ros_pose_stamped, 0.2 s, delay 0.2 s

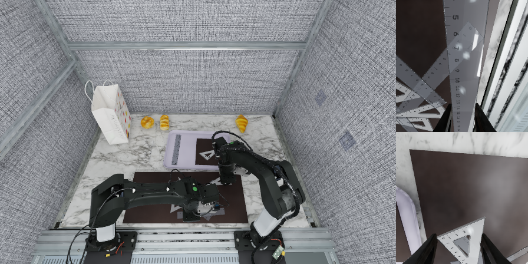R 254 -186 58, -2 -1 -100, -100 -5 2, 54. L 95 -24 57, -1 2 -100, -100 -7 0, 27. Camera -126 -52 876, 64 0 -77, -1 -100 0
right_pose: {position: {x: 0.2536, y: -0.1860, z: 0.0580}, orientation: {x: 0.724, y: -0.690, z: -0.003, w: 0.009}}
right_gripper: {position: 0.0544}
left_pose: {position: {x: 0.0950, y: -0.0238, z: 0.0565}, orientation: {x: -0.732, y: 0.682, z: 0.009, w: 0.005}}
left_gripper: {position: 0.0268}

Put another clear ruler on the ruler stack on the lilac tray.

right_pose: {position: {x: 0.2547, y: -0.1853, z: 0.0668}, orientation: {x: 0.727, y: -0.687, z: 0.002, w: 0.001}}
right_gripper: {position: 0.0430}
left_pose: {position: {x: 0.0954, y: -0.0264, z: 0.0657}, orientation: {x: -0.732, y: 0.682, z: 0.001, w: 0.001}}
left_gripper: {position: 0.0158}
